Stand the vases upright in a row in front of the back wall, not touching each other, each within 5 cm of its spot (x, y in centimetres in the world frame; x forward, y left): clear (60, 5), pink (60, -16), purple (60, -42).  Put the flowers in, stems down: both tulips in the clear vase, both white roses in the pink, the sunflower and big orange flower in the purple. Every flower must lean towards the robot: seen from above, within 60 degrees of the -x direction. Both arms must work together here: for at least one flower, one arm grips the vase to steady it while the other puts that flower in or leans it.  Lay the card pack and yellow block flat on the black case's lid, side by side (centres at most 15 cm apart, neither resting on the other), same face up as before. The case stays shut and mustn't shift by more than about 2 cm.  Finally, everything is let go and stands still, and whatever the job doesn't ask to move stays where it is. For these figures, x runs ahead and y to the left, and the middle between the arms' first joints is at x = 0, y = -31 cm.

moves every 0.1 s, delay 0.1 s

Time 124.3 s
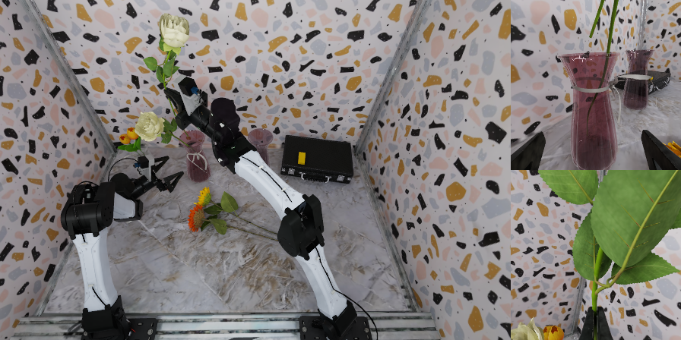C549 R444592402421468552560479577004 L429682414574487566567501425097

R508486499503501503498
R504490497
R502491496
R502492496
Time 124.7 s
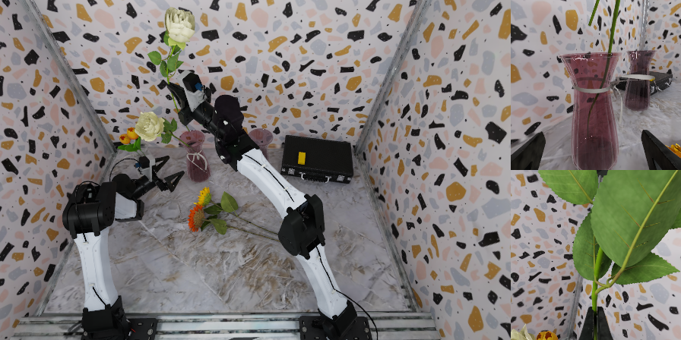C549 R446590402422465553561479576004 L429682415573486567567501426097

R501494497
R501496497
R501496498
R501497498
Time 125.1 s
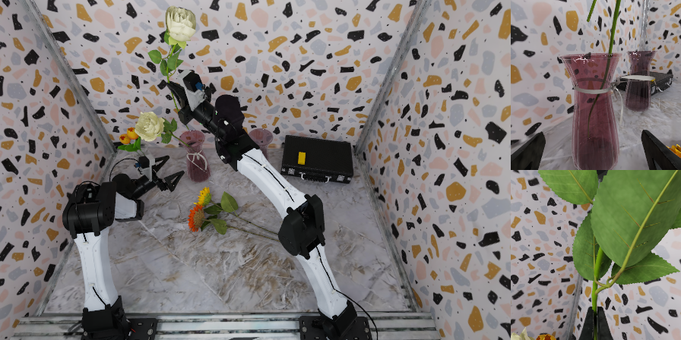C549 R447589402423464552561479576004 L429681415573486567567501426097

R500498498
R500498498
R500498498
R501498499
R501498499
R501498499
hold
hold
R501498499
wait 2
L508501508499498500500
L517500515500497500500
L525500523499496499500
L529501527499495500500
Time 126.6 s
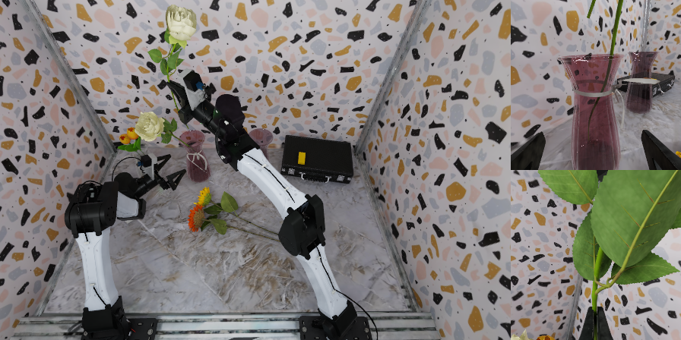C549 R447588402423463552562479576004 L432681417573486567568501426097

R500502501 L527503530499494500500
R499503501 L523503532498494500500
R499503501 L520504531498495500500
R499503501 L519505529498496501500
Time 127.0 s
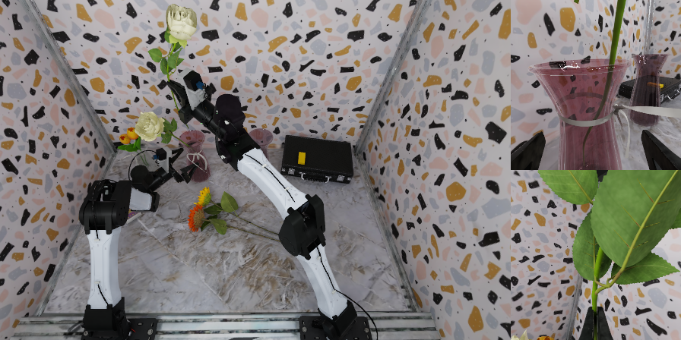C549 R447587402423463552562479576004 L442680425572484568569501428097

R500503501 L512505520498497501500
R499503501 L505506511497497501500
R499503501 L500506505498498501500
R499502501 L498504503
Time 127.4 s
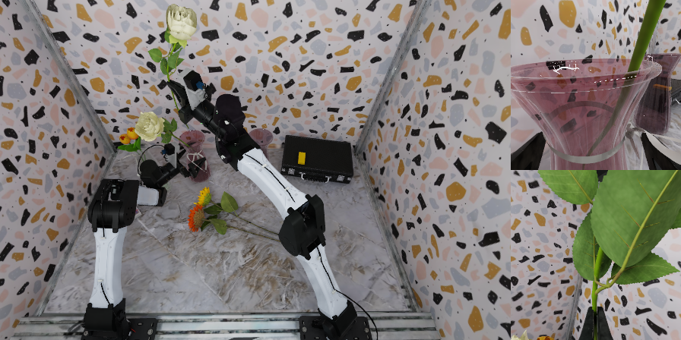C549 R447587402423463552562479576004 L447681431571485569570500429097

R500502501 L498502502
R499502501 L498502502
R495514509497500497498 L499501502500499501460
R490526518494500495498 L499500502500499501460
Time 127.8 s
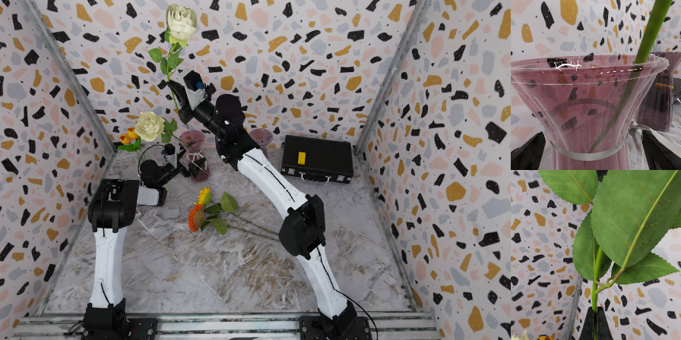C549 R447588402423463552562479576004 L447682431570486570571500429088

R490525517494500495498 L499500501500499500460
R487537523494500495498 L500500500500500500460
R485554530491500493498 L500500500500500500460
R484557531491500492498 L500499500500500500460
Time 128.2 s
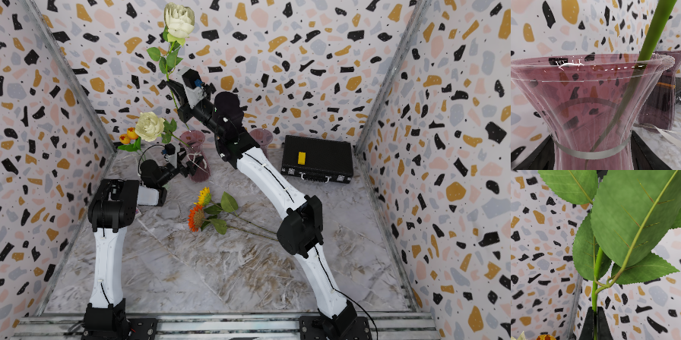C549 R446589403422466553561479576004 L446682432570486571571500430071

R486562532491500492498
R489560529492500493498
R491551524494500495498
R492556523495499496498
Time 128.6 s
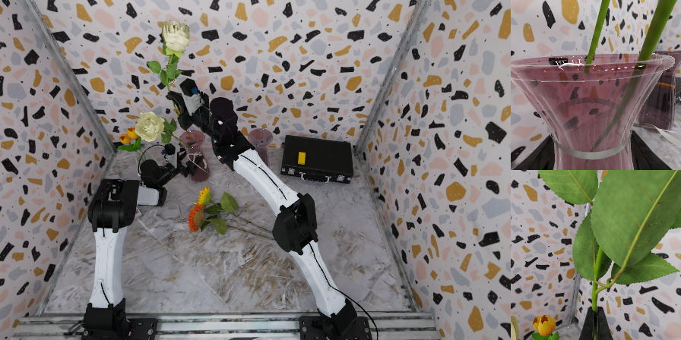C549 R443601409421475556561482577004 L446682432570486571571500430071

R491564524495499496498
R492563523496499496498
R494562522498499497498
R496559518
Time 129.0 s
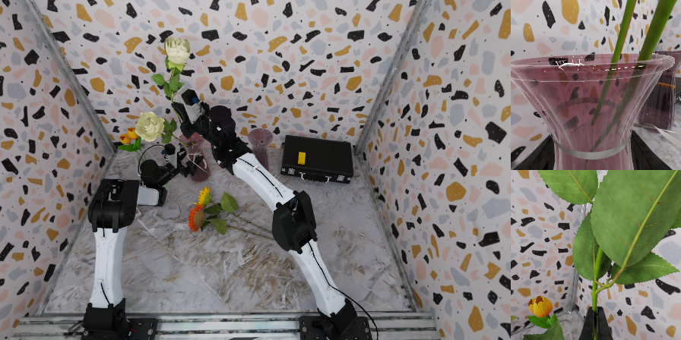C549 R442614414421481558561483577004 L446682432570486571571500430071

R498552515
R498552514
R499548512
R499542510
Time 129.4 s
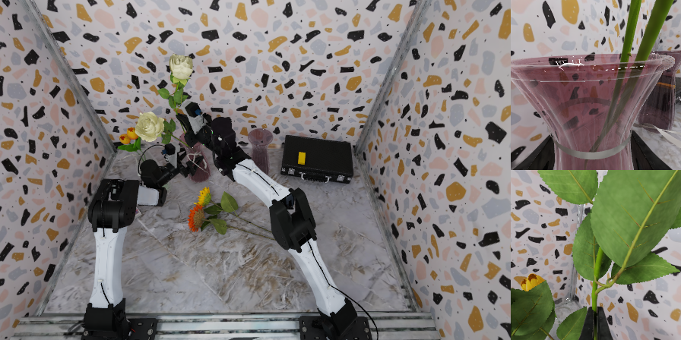C549 R442627417421483559561483577004 L446682432570486571571500430071

R499540509
R499536509
R499535509
R498532508
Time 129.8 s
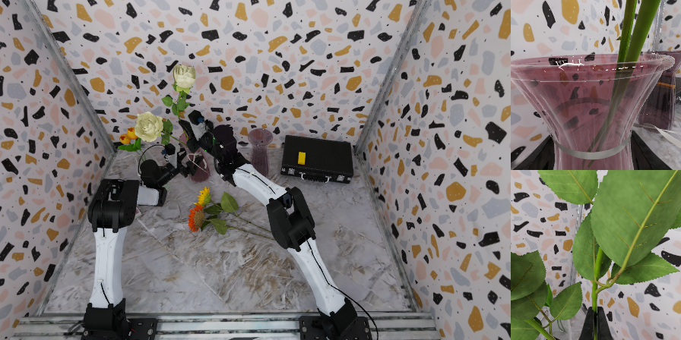C549 R442633418421481558561483577004 L446682432570486571571500430071

R498533508
R498533507
R499534507
R499535508
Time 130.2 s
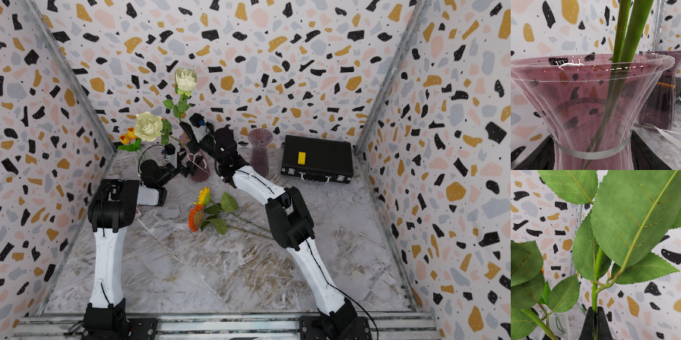C549 R442635418421480558561482577004 L446682432570486571571500430071

R499536508
R499536508
R498534507
R498531507
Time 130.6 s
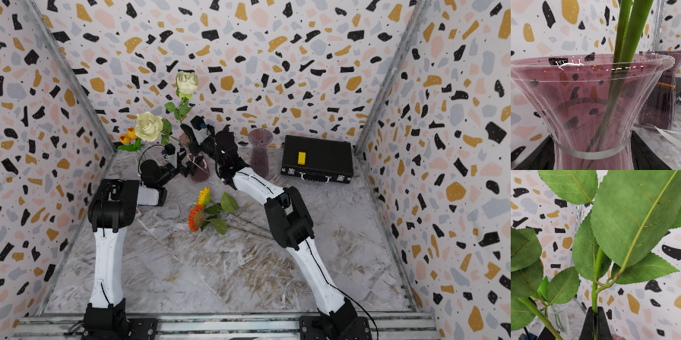C549 R443638419421480558561482577004 L446682432570486571571500430071

R498528507
R498527506498499499526
R498527506498498499526
R498526506498498499518
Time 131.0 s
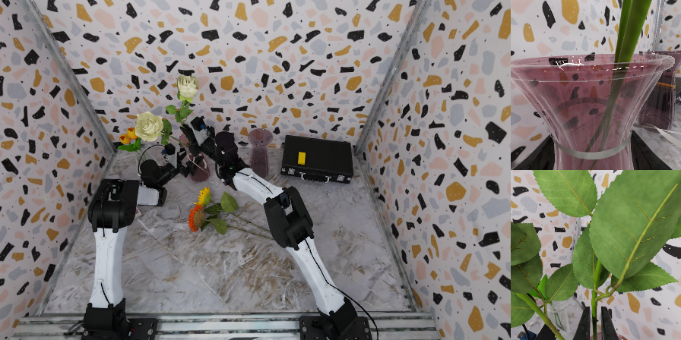C549 R443639419421479558561482577019 L446682432570486571571500430071

R499525506498499498500
R500516504
R500503501
R500495499
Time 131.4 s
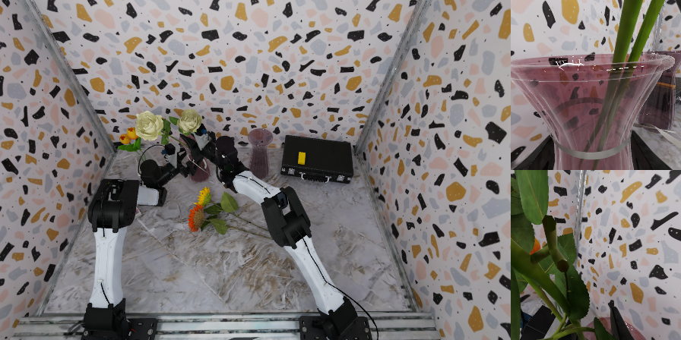C549 R442647421420482558560483578028 L446682432570486571571500430071

R500495499
R500495499
R500496499
R500496499
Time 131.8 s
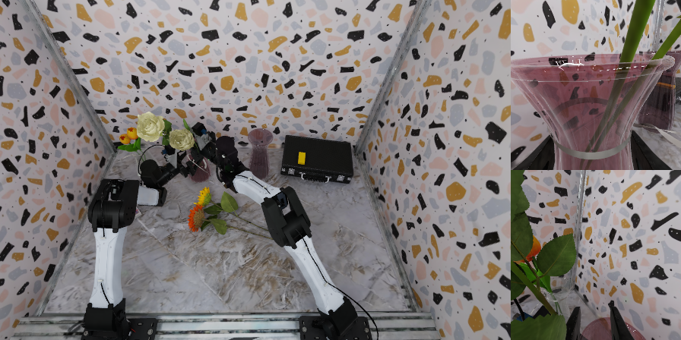C549 R442647421420482557560483578028 L446682432570486571571500430071

R500496499
R500496499
R500496499
R500496499
R500496499
R500496499
R500497499
R500497499
R500497499
R500497499
R500497499
R500497499
R500497499
R500497499
R500497499
R500497499
R500497499
R500497499
R500497499
R500497499
R500497499
R500497500
R500498500
R500498500
R511503491 L500500500500500500505
R522508482
R530512474
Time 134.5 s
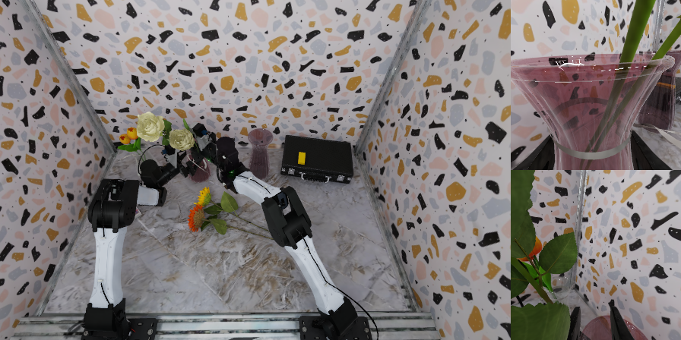C549 R444648419420483558560484578028 L446682432569486571571500430071

R535507474502500502500
R531502480504500503500
R531503481503500501500 L500500500500500500507
R532506479502500500500
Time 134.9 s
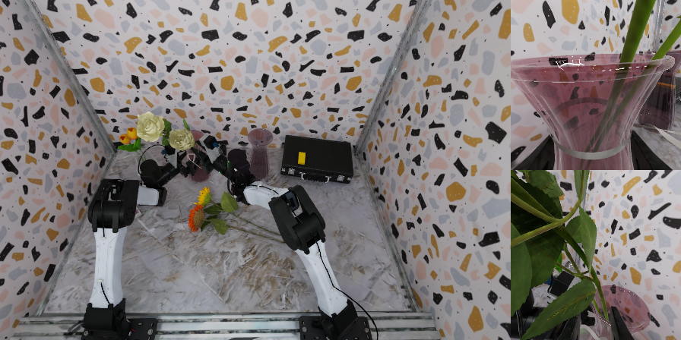C549 R453652410420485558560484579028 L446682432569486571571500430071

R526508482500499499500
R523508483497498493500
R521511484494498487500
R521520480490497481500 L500500500500500500509
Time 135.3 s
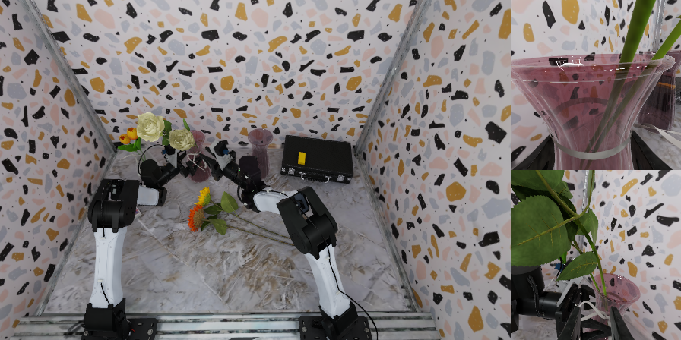C549 R461653404419488557559483579028 L446682432569486571571500430071

R521527479487497477500
R519540479484497475500 L500500500500500500514
R518552479481497473500
R519559477479497472505 L499499500500500500496
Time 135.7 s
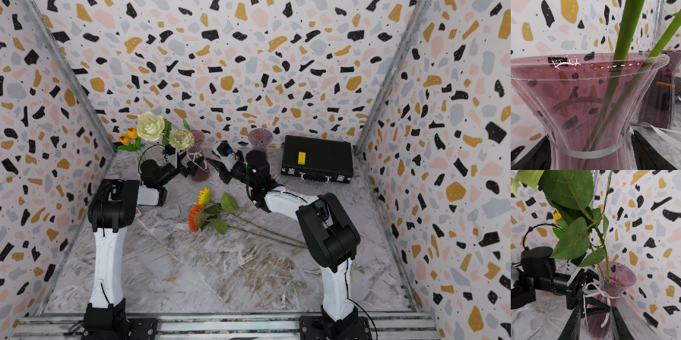C549 R467652396417505556553477581028 L447682431570487570571500430080

R520561475478497471505 L499497500501500500489
R522560473479497471500 L500496499502500500518
R523558471479497471500 L501496498502501500523
R524557469480497471500 L500496499502500499513
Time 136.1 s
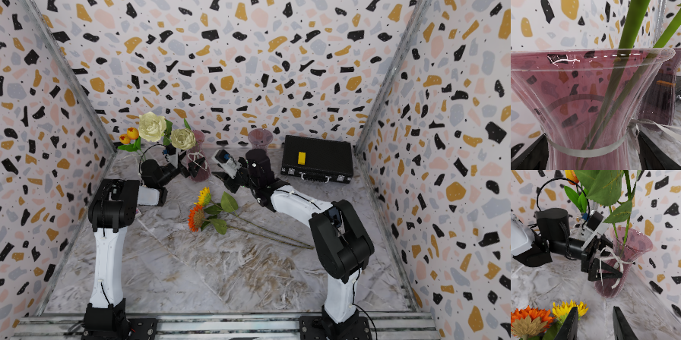C549 R471661389420532551546477586033 L447683432570488571571499430091

R525555468480498472500 L500496499
R525550468481498472500 L500496499
R526545468482498473500 L500496499
R525542467483497473500 L490497489
